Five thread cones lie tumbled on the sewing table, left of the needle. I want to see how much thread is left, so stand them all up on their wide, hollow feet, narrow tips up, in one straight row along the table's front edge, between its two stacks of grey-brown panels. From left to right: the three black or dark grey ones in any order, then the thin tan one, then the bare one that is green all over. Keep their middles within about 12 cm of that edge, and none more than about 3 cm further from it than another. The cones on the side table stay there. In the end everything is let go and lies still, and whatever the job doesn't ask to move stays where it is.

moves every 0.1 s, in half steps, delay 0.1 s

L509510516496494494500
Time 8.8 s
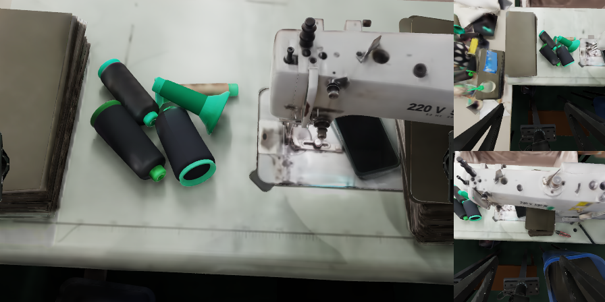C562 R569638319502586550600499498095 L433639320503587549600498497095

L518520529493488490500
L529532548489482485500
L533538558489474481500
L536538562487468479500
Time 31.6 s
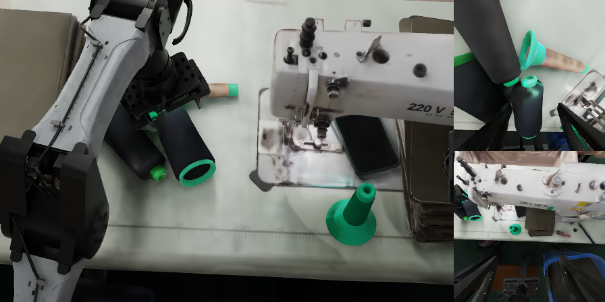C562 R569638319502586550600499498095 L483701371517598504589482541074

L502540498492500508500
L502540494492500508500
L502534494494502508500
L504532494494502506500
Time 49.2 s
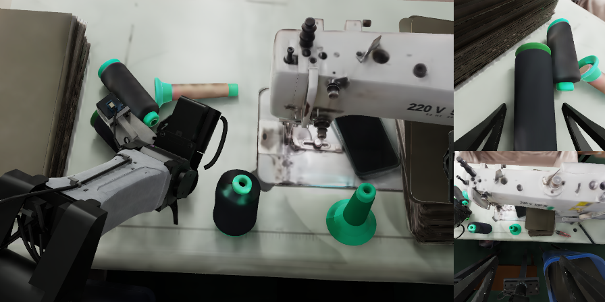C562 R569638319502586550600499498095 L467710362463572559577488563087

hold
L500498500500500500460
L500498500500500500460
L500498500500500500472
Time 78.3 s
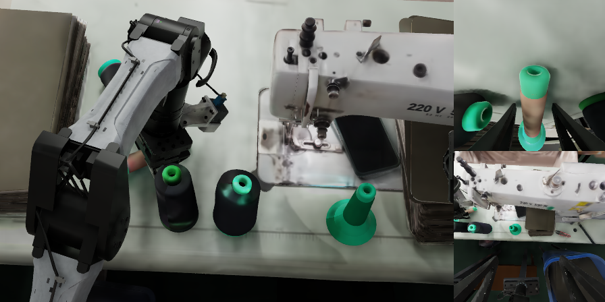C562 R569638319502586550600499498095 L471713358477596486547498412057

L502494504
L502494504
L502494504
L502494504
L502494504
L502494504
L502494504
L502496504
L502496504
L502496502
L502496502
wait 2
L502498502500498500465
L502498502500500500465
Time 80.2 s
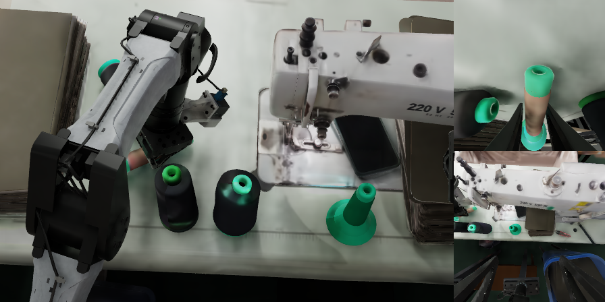C562 R569638319502586550600499498095 L472712360478597488547500412036

L498506494
L500504496
hold
hold
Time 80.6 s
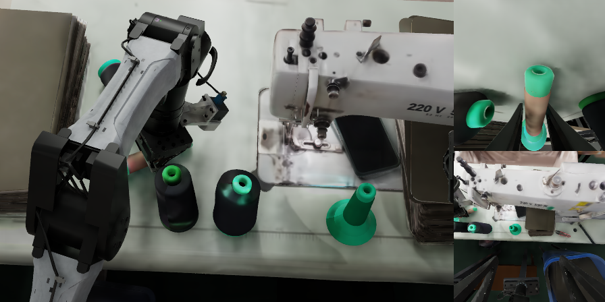C562 R569638319502586550600499498095 L472713359477596486547499412036

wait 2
L500484502506500498490
L500468504512500497490
L505442514523496489490
L512418527533494480490
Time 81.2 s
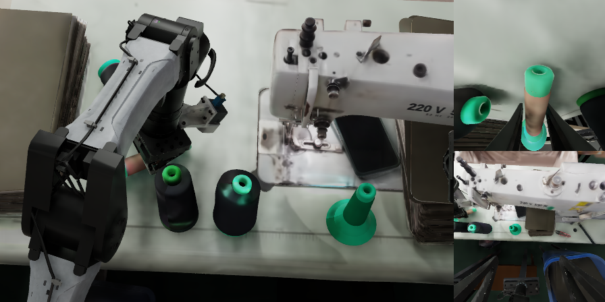C562 R569638319502586550600499498095 L471711357477597487547499412036

L518414541538490472490
L521420551540486464490
L525434555540484460490
L529442552538484456490
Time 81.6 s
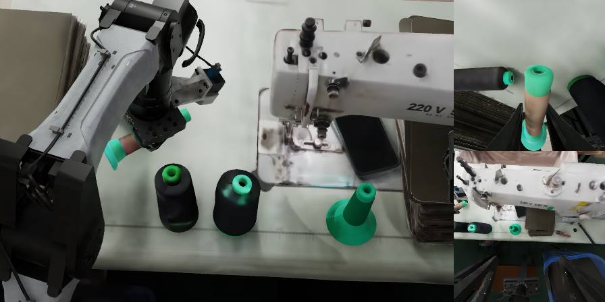C562 R569638319502586550600499498095 L472697361489599504551509414036

L537434552542486456490
L545422554546488455490
L555410549550488459490
L561402547554488461490
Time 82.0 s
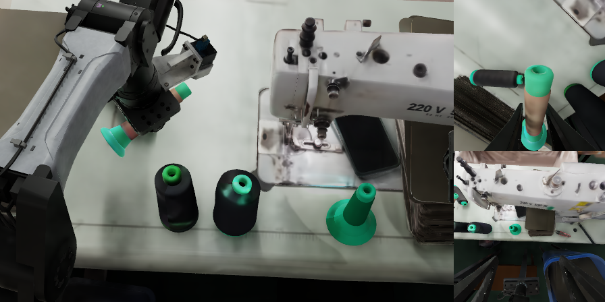C562 R569638319502586550600499498095 L475688364506598520558513419036

L568402532554488465490
L575402524554488469490
L583408513553488473490
L581412510551486475490
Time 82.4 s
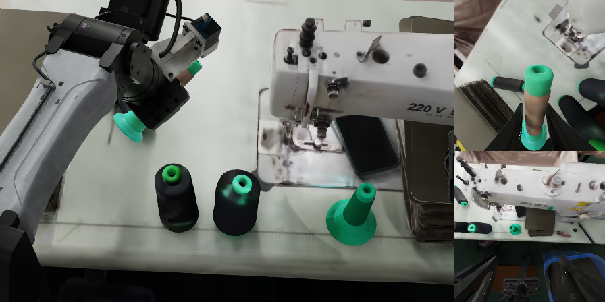C562 R569638319502586550600499498095 L482675364517590541564522426036

L570422504551482477490
L564424502549478479490
L564426496549478479490
L566424496551476477490
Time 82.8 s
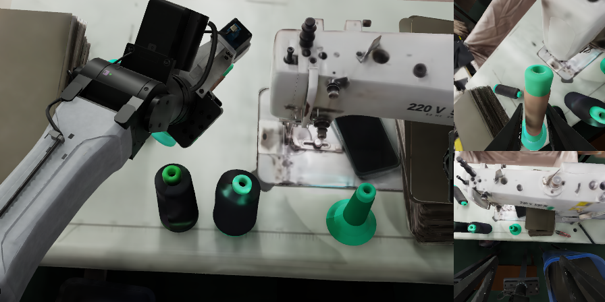C562 R569638319502586550600499498095 L493667358521580557569529433036

L564428490551476475490
L563430488551476473490
L563432486550476471490
L565434486550476469490
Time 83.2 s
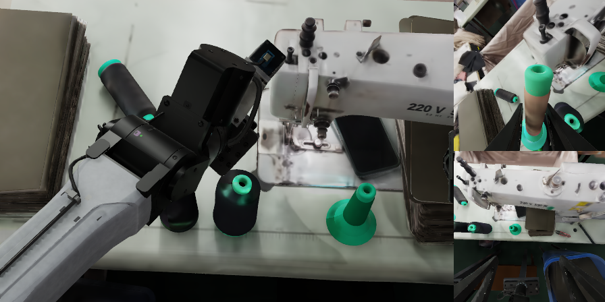C562 R569638319502586550600499498095 L503662350522567571574536443036

L565440484550476465490
L567442482550474463490
L567450484550474461490
L571452484552472459490
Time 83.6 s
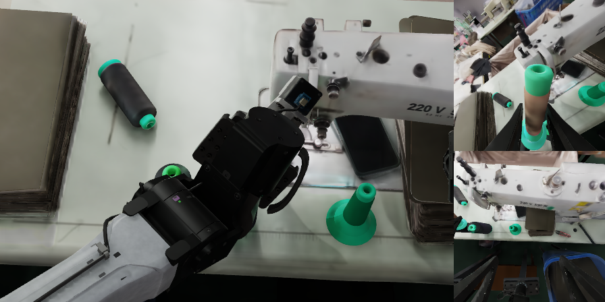C562 R569638319502586550600499498095 L513661342523552582579539453036

L568466490552470459490
L568484496550468459490
L558512505546466461490
L548526505542464462490
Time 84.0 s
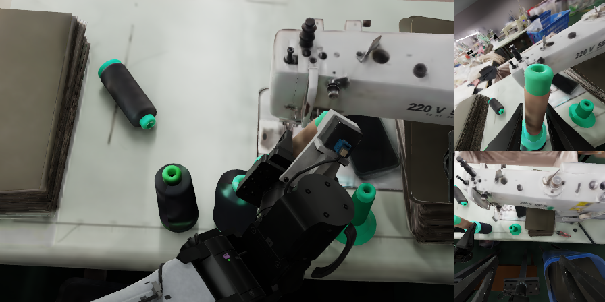C562 R569638319502586550600499498095 L525661337521532592587538467036

L532532506540464462490
L522534505538464462490
L508540502534466462490
L500546498530468466490
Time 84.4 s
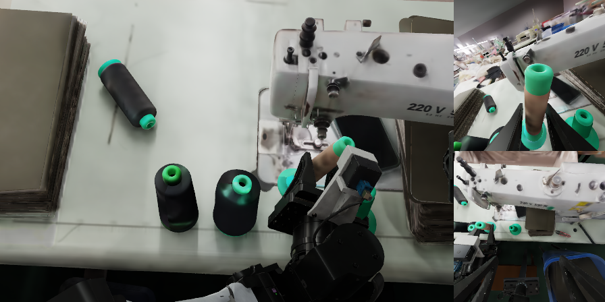C562 R569638319502586550600499498095 L531673337511516598593533484036

L490552495526470468490
L485556491523472473490
L485534491519480477490
L485532491515484479490
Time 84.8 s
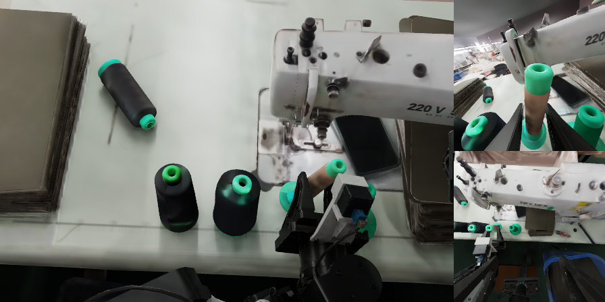C562 R569638319502586550600499498095 L531684336500506600596527499036

L485530491513486481490
L487540491511488483490
L491538490507492490490
L495532490505494490490
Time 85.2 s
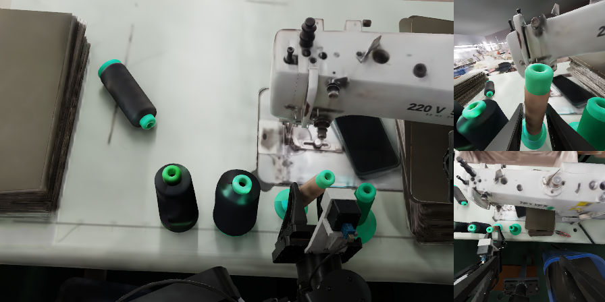C562 R569638319502586550600499498095 L528689336494502600597522505036

L498526492505496490490
L498532494504496492490
L498536494504498494490
L500532494504498494490
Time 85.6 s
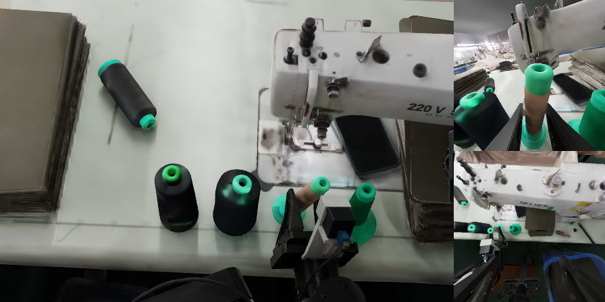C562 R569638319502586550600499498095 L528692335493501600598520507036

L500528494504498494490
L502528494504498494490
L502528494
L502524494
